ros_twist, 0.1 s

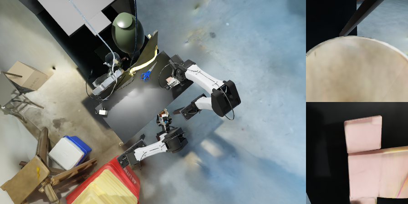R 210 -271 54, 0 -7 -100, 100 5 0, 19. L 98 -63 -111, 88 -40 -25, -42 -91 -1, 69. Camera 106 13 964, 9 -6 -99, -59 -81 0

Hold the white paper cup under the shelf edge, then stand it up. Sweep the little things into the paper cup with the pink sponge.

right_twist: {linear: {x: 0.031, y: -0.045, z: 0.000}, angular: {x: 0.00, y: 0.04, z: 0.00}}
right_gripper: {position: 0.007}
left_twist: {linear: {x: 0.000, y: 0.000, z: 0.000}, angular: {x: 0.00, y: 0.00, z: 0.00}}
left_gripper: {position: 0.067}
